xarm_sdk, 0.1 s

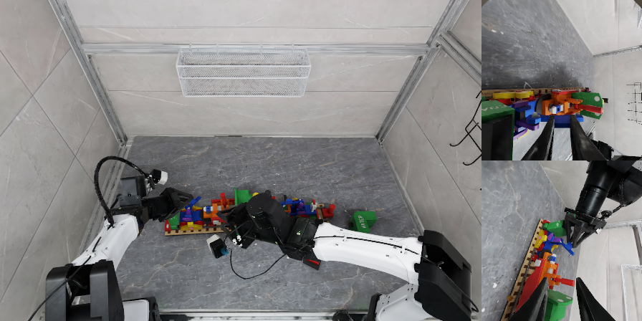R 230 107 211, 43 76 -50, 51 25 82, 37. L 330 224 154, 54 -65 -53, 6 -59 80, 21. Camera -120 65 888, 64 -1 -77, 0 -100 1
right.set_servo_cartesian([230.2, 107.0, 210.6, 121.1, -16.2, 141.0])
right.set_gripper_position(334)
left.set_servo_cartesian([329.8, 224.5, 153.8, 123.2, -16.5, 29.2])
left.set_gripper_position(191)

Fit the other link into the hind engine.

right.set_servo_cartesian([230.2, 107.0, 210.7, 121.1, -16.2, 141.0])
right.set_gripper_position(342)
left.set_servo_cartesian([326.0, 225.2, 153.8, 123.8, -17.6, 29.5])
left.set_gripper_position(91)
